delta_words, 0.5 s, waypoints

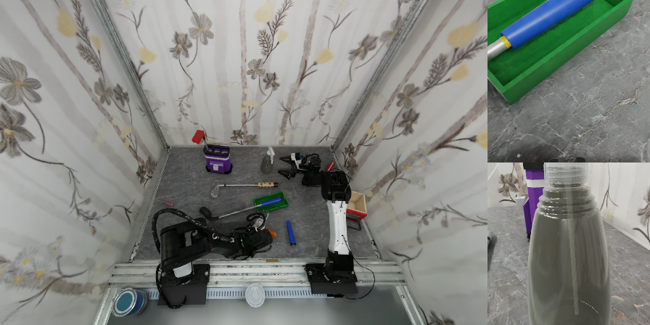R 227 824 650, -97 0 23, 23 0 97, 96. L 99 851 301, 43 61 66, 87 -8 -49, 10. Camera 897, 1 78 63, 100 -1 0

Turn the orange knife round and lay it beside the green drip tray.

R right 0 tipaway 0 open 1 L right 25 up 8 away 7 tipaway 22 ccw 4 tipright 7 close 10
